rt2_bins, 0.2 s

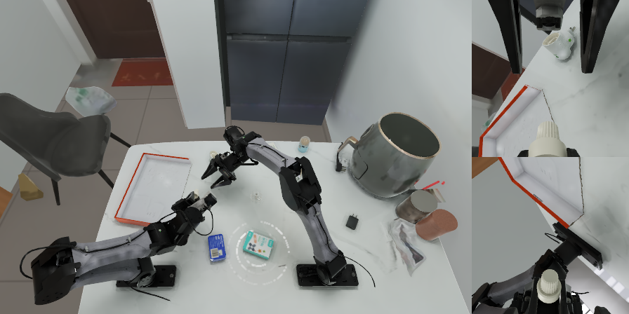R 302 97 145, -44 79 -43, -33 -59 -74, 51. L 241 147 141, 91 -11 -39, -38 -58 -72, 24. Camera -166 -24 980, 57 2 -82, 0 -100 -3

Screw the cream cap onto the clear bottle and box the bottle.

0 128 128 128 128 129 128 116 128 128 128 128 128 128 255
